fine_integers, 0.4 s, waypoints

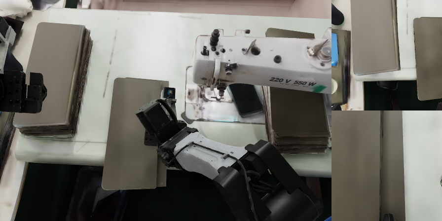R 339 14 16, 56 14 -82, 3 -99 -15, 0. L 275 275 311, 46 0 -89, -1 -100 -1, 93. Camera 15 -14 822, 42 2 -91, 6 -100 0
33906,1410,1595,-28564,215,-8712,0,27496,27470,31146,-30455,207,-7407,9346

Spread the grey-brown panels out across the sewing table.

33966,989,1109,-28224,378,-8629,4,27531,27479,31096,-30466,205,-7379,9460
